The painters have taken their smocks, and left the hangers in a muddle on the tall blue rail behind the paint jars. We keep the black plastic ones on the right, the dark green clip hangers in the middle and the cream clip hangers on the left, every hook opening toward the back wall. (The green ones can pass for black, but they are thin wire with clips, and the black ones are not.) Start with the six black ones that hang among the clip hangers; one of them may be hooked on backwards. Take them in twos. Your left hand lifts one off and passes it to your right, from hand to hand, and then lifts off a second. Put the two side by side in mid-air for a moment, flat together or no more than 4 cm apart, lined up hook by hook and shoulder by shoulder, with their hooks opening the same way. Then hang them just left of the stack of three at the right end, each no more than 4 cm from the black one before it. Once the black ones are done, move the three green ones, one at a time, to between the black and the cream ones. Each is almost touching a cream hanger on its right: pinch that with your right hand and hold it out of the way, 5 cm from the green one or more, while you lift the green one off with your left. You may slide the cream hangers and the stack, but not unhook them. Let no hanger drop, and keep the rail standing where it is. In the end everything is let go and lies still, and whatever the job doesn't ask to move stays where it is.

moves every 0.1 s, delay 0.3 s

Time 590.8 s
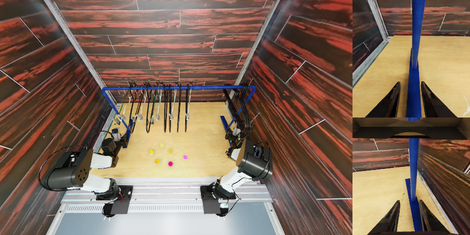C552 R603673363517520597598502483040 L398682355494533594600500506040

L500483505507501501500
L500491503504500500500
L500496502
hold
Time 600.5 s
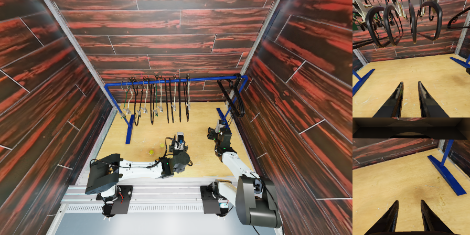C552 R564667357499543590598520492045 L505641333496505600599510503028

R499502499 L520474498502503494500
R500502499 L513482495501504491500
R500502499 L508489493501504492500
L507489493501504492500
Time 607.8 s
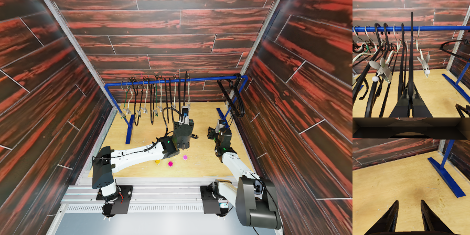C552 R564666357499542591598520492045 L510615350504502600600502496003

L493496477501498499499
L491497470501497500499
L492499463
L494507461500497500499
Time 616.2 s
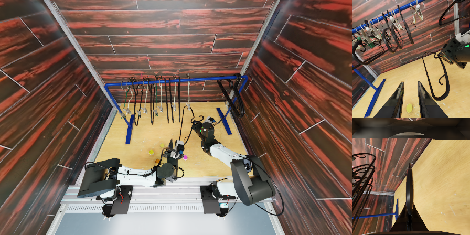C552 R535660367473529592551585488004 L497641324503497600594533498026

R506505499501499499496 L518483517496498489500
R498505498 L514500509497501500500
R497505498 L511510504498502508500
R497505498 L510519502498502512500
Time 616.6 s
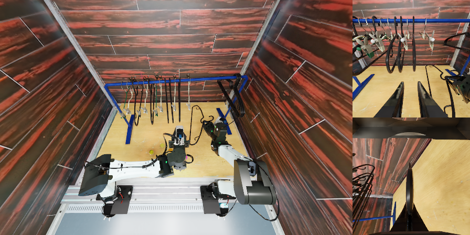C552 R550660368474528592551585488004 L503623332496499600600495504026

R497506498 L509520502498502513500
R497506498 L509520503498502513500
R497505498 L509520502498502513500
R497504499 L509520502498502512500
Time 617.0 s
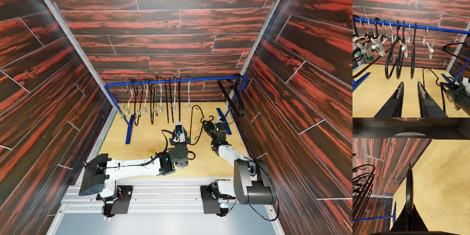C552 R550660368474528593551585488004 L503621332496499600599490504026

R498503500 L509521503497502512500
R499503501 L508519502498502511500
R500504500 L506515502498502509500
R500504500 L504508501499502506500
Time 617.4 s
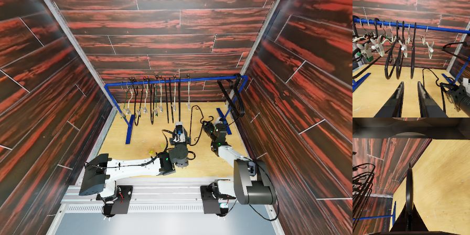C552 R549660367474527593551585490004 L504622332496499600600493504026

R500502500 L502504501499501503500
L501502501
hold
hold
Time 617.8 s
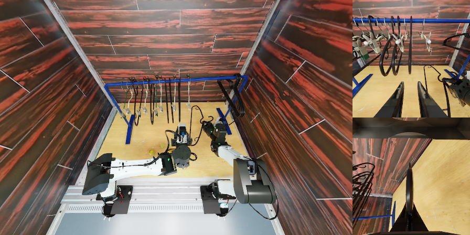C552 R549661367474527592551585489004 L505625333497500600600501503026

hold
hold
hold
hold
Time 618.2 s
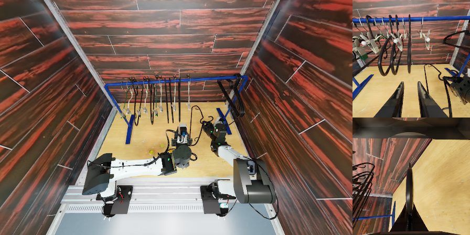C552 R549661367474528592551585489004 L505626333497501600600503503026

hold
hold
L500498500
L502499513500502500500
L505500527500504500500
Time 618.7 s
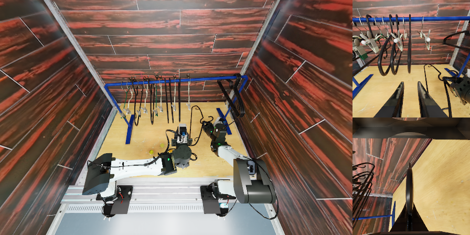C552 R549661367474528592551585489004 L505626333497501600600502503026

L504500537500503500500
L503497540
L503495533
L503493527500502499500
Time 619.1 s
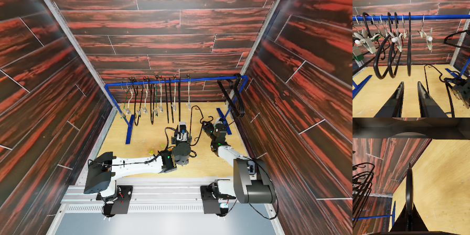C552 R549661367474528592551585489004 L505627338497501600600503502026

L502492512501501498500
L502493501
L502494495501501499474
L502495496501501499474
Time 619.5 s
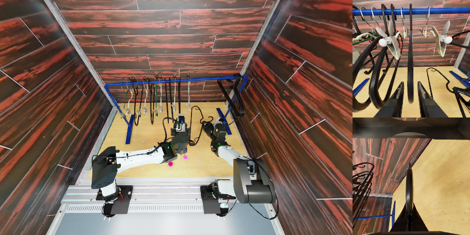C552 R549661367474528592551585489004 L504627350497502600600503503026

L501494497501501498489
L501494497
L501492496
L501489496
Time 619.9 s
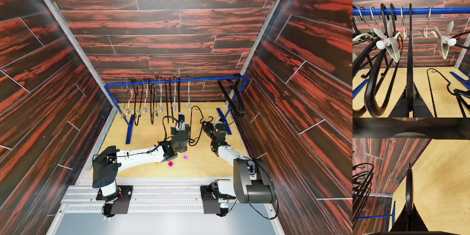C552 R549661367474528592551585489004 L504627350497502600600503503004

L499479497500500501498
L498469497499500503498
L498458497
L497451496500500499498
L496460496501500497498
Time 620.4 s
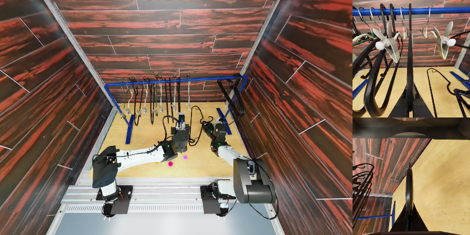C552 R549661367474528592551585489004 L504626351497503600600505503004

L495470495502500495498
L494480495502500495498
L494482495502500496498
L494482495502500496498
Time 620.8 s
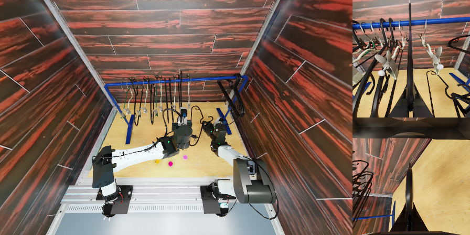C552 R549661367474528592551585489004 L506618351497503600600506503004

L494482495502500496498
L494482495502500496498
L494483495502500496498
L496486496502500496498
L498491497
L501498498
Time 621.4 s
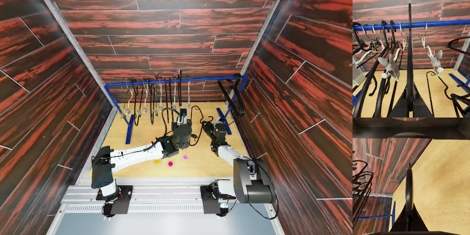C552 R549661367474528592551585489004 L505616351497502600600504503004

L502502499
L502502500
L501503501
L501503501
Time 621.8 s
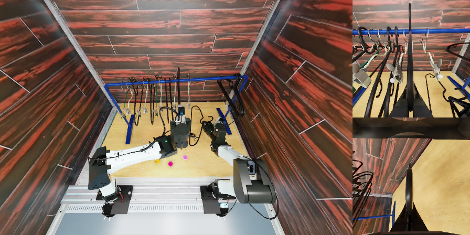C552 R549661367474528592551585489004 L504613350497501600600501503004

L501503501
L501503501
L501503501
L501503501
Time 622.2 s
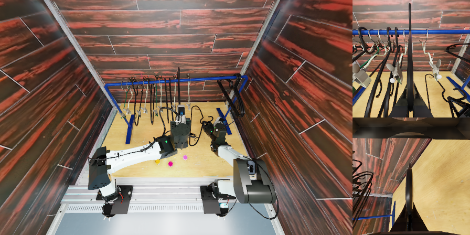C552 R549661367474528592551585489004 L504612350497501600600500503004

L501503501
L501509501500500500497
L502515501501500499497
L502521501500500500497
L502526501499500503497
L502521501498500504497
L502517501499500503497
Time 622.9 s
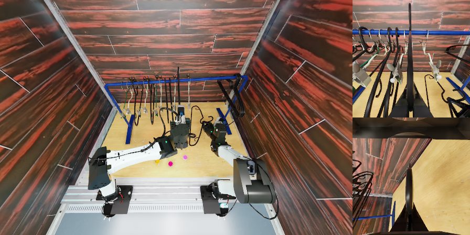C552 R549661367474528592551585489004 L504614350497500600600498503004

L502513501
L502513501
L502513501499500503497
L502513501498500503497
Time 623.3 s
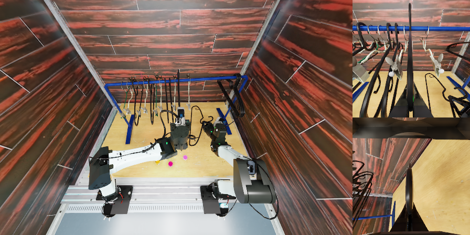C552 R549661367474528592551585489004 L504616350497500600600499503004

L502512501498500503497
L502508501
L500505500
L500503500
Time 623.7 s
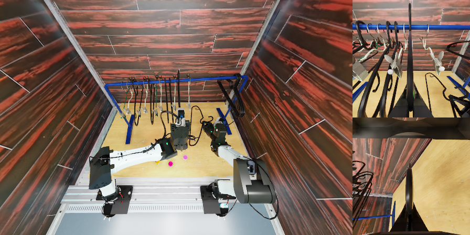C552 R549661367474528592551585489004 L504618350497500600600500503004

hold
hold
hold
hold
